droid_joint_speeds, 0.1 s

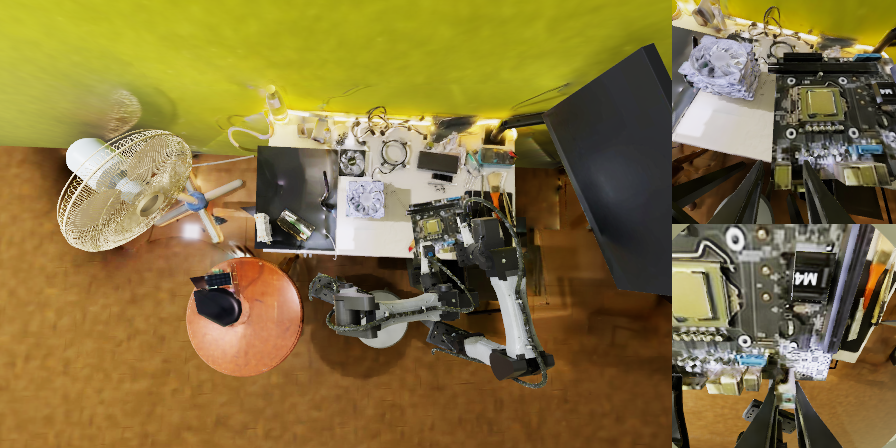R joints 29 95 90 -78 3 -5, 284 -68 804, 13 2 -99, 57 -82 6, 18. L joints -65 87 67 -70 -48 -98, 222 44 792, 66 32 -68, 51 -86 9, 41. Camera 124 300 1834, 8 3 -100, 37 -93 1

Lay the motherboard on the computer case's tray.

[-0.03, -0.02, -0.02, 0.02, 0.01, 0.03, 1.00, -0.10, 0.02, 0.21, -0.36, 0.07, -0.22, 0.55]
